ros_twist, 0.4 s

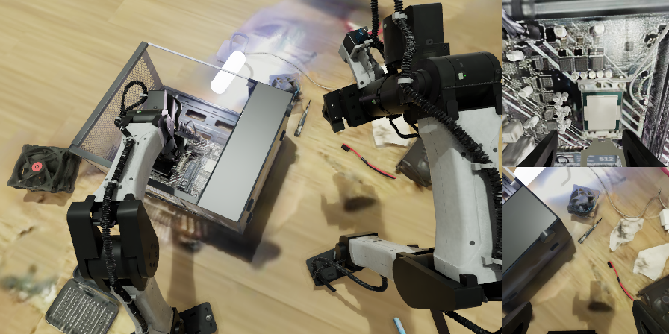R 272 -276 320, 47 -1 -89, -1 -100 1, 94. L 397 110 65, 8 9 -99, 70 -72 0, 61. Camera 57 10 803, 32 -12 -94, -36 -93 0

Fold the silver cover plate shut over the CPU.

right_twist: {linear: {x: 0.000, y: 0.000, z: 0.000}, angular: {x: 0.00, y: 0.00, z: 0.00}}
right_gripper: {position: 0.094}
left_twist: {linear: {x: -0.005, y: -0.013, z: 0.023}, angular: {x: -0.04, y: 0.10, z: 0.04}}
left_gripper: {position: 0.080}
